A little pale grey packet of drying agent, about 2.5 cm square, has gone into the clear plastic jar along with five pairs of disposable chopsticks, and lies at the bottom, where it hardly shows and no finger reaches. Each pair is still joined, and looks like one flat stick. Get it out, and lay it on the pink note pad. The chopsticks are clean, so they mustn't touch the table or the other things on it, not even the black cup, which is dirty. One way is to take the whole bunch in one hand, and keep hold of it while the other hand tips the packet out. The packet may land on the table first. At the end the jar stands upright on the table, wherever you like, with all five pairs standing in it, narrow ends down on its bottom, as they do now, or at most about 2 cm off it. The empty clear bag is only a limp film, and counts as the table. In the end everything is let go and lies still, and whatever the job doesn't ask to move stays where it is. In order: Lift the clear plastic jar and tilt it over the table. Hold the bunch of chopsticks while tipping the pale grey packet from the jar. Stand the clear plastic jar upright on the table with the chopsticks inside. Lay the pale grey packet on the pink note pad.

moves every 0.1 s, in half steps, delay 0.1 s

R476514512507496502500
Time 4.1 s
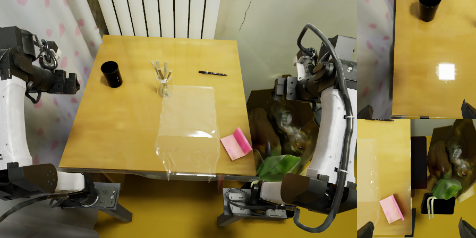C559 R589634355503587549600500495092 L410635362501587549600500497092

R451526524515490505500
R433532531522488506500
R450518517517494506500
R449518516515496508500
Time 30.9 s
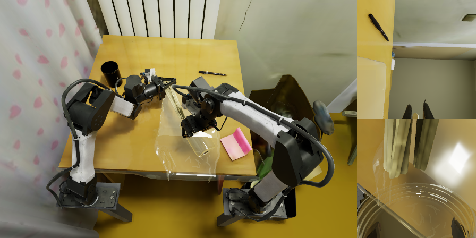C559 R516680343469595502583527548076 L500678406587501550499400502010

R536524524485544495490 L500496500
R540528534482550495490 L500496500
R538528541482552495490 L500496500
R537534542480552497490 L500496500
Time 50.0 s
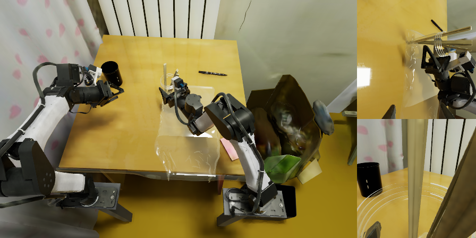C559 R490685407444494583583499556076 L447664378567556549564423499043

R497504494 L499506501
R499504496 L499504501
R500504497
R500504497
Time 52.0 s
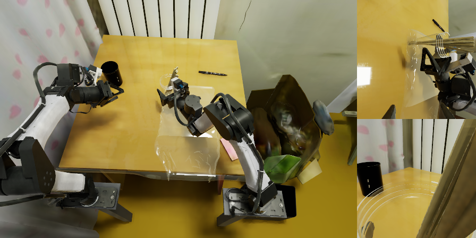C559 R490685407444494583583499556091 L446665378567556548564424500043

hold
R516496476497500497500
R534494451492500494500
R546478435492500494500
R528440460
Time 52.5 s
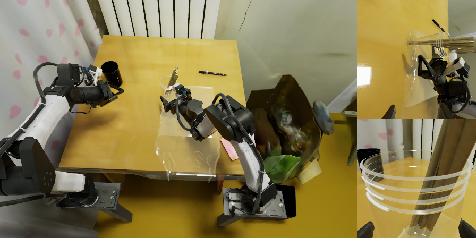C559 R495692399444504583583499556091 L446665378567556548564424500043

R527428461499500499500
R535440450487500493500
R540442446486500491500
R541432450485500490500
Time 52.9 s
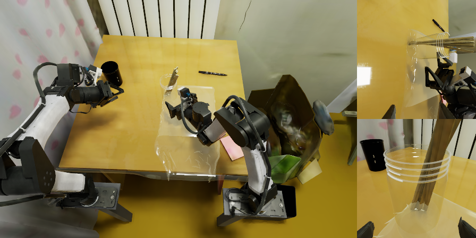C559 R501687389444518581582499557091 L446665378567556548564424500043

R547446450479498484500
R555454462476496481500
R556454478479492481500
R561468495479490478500
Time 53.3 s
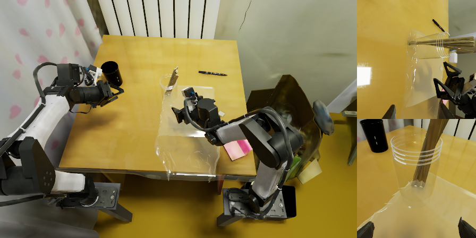C559 R509687382449540576582498557091 L446665378567556548564424500043

R556470504481486480500
R548458516485482481500
R543446520489480483500
R542444521489478483500
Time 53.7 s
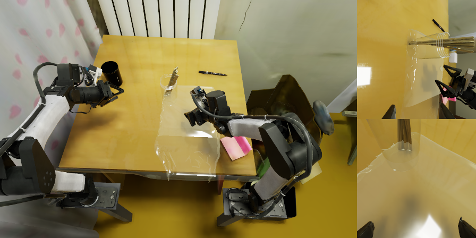C559 R522693380455565561579497561091 L446665378567556548564424500043

R543448522488478481500
R545450524489478480500
R546458525489478480500
R549474523485478478500
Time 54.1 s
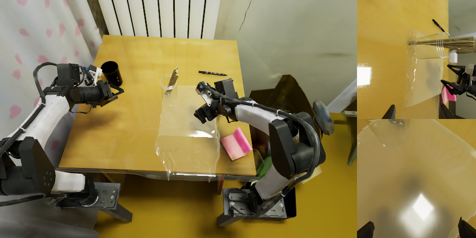C559 R531692379462581545574497567091 L446665378567556548564424500043

R553484521481480477500
R555484523482480475500
R556482527484480477500
R561486527484482474500
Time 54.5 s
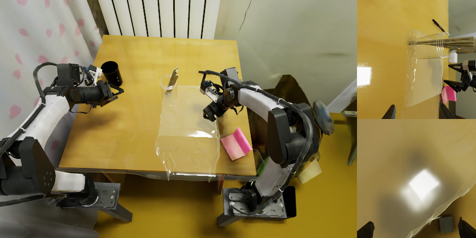C559 R542695378473594522566501575091 L446665378567556548564424500043

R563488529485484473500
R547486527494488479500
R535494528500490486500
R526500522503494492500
